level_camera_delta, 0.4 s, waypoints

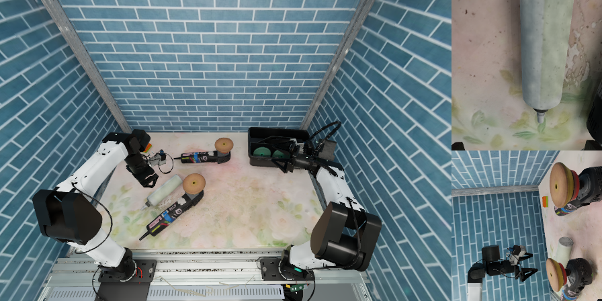R 214 538 435, -85 19 49, 16 98 -10, 84. L -335 640 364, -3 100 -1, 76 2 -65, 82. Camera 798, 1 77 64, 100 -1 0

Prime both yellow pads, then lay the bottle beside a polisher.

R500501500500500500501 L499502494497499501501
